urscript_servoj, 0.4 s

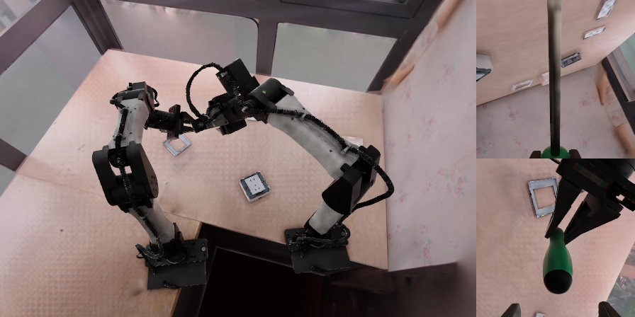R joints 39 93 99 -56 -10 -76, 315 57 282, 38 53 -76, 75 30 59, 51. L joints 5 104 88 -70 54 -68, 358 125 195, 12 -81 -58, 92 -13 37, 18. Camera -142 23 865, 48 -3 -88, -10 -99 -2
servoj([0.6740, 1.6248, 1.7227, -0.9761, -0.1725, -1.3351]) # right
rq_move(116) # right
servoj([0.0892, 1.8086, 1.5345, -1.2175, 0.9479, -1.1929]) # left
rq_move(206) # left

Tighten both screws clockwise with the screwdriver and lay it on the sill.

servoj([0.6735, 1.6176, 1.7144, -0.9689, -0.1740, -1.3349]) # right
rq_move(113) # right
servoj([0.0905, 1.8017, 1.5286, -1.2130, 0.9514, -1.1919]) # left
rq_move(255) # left
